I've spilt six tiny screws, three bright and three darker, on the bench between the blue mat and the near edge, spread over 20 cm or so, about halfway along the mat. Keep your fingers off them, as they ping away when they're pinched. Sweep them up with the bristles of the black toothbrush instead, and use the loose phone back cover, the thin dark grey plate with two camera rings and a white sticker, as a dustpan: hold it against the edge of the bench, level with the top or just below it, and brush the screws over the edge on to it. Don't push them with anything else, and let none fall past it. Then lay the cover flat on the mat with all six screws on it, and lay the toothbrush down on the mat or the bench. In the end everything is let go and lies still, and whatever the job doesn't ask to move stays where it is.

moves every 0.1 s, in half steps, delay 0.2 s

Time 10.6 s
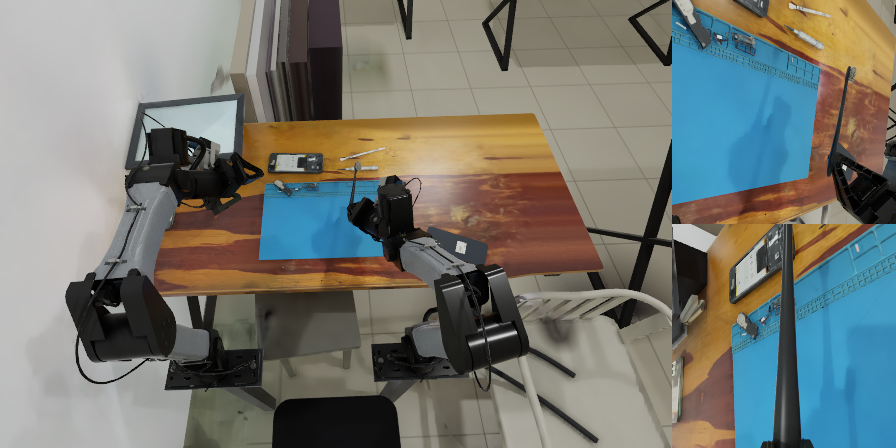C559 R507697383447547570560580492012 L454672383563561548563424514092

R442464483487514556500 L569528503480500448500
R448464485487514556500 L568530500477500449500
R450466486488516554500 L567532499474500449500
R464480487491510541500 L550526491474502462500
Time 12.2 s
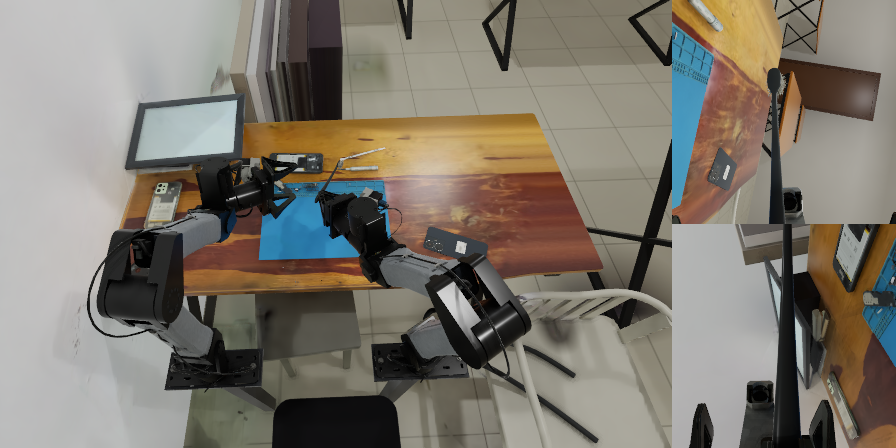C559 R489682382445518582496597476012 L476681392584521550512403521092

R483500486501494506500 L510510487491504495500
R481500485502492504500 L509508489494504498500
R481500485502492504500 L509508489494506498500
R481502485500490503500 L509508489494506498500
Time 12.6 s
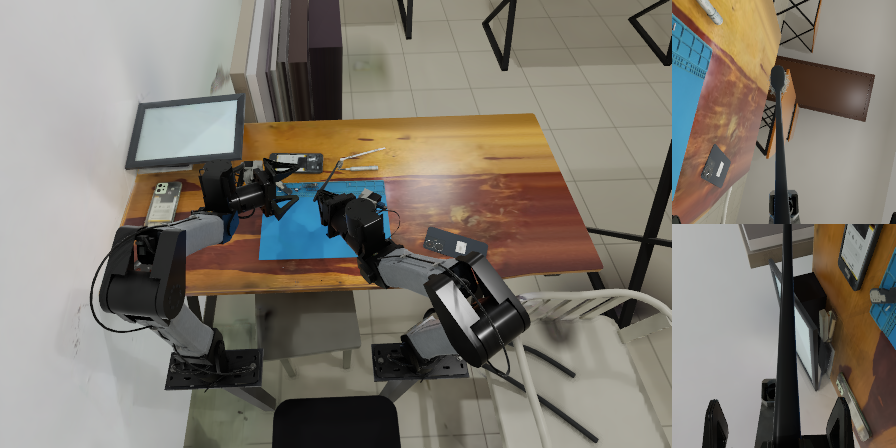C559 R489682383446517583493597476012 L477682392585521549510403524092

R486506489499492502500 L509508489494504498500
R489506491500494500500 L507506491
R491504493 L504504495
R494502495
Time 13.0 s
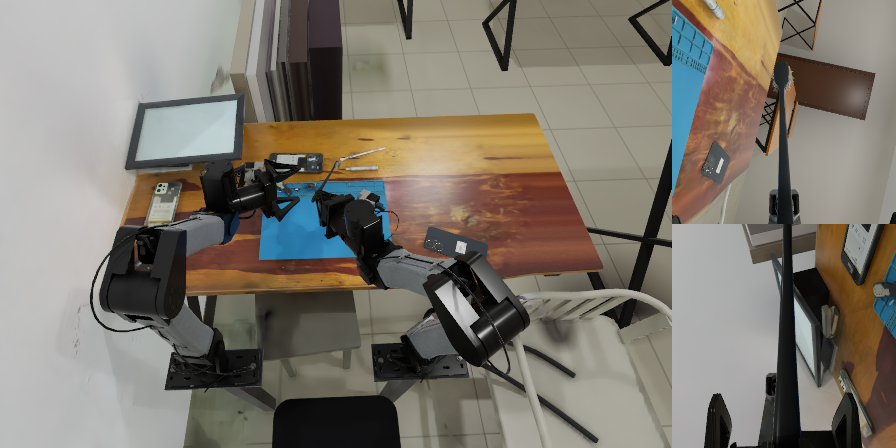C559 R488682382445516582492597476012 L478683391585521548510404526092

hold
hold
hold
hold
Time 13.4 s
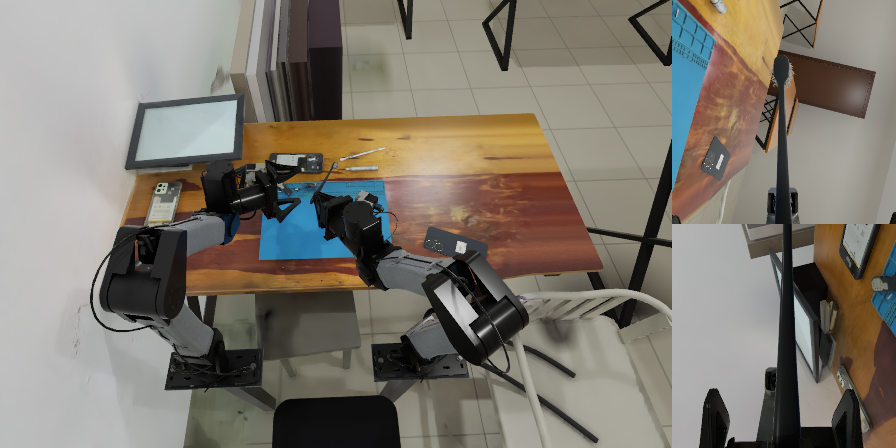C559 R487682381444516581492597476012 L478683390586521547509404526092

hold
L519504502502500501470
L533506503502500501470
L533504506503500500486
